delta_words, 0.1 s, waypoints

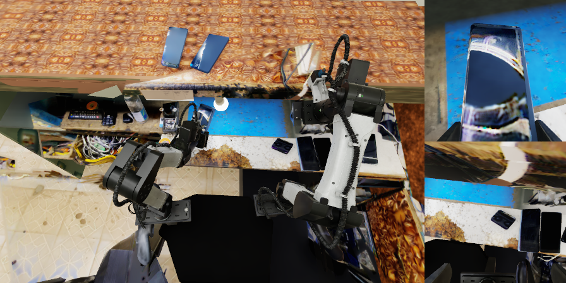R 289 561 389, -4 88 48, 100 0 8, 94. L -70 821 489, 22 59 77, 96 1 -28, 70. Camera 875, -1 88 47, 100 1 0

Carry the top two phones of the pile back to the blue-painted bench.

R right 0 L left 7 down 6 away 57 tipaway 2 ccw 3 tipright 1 close 41
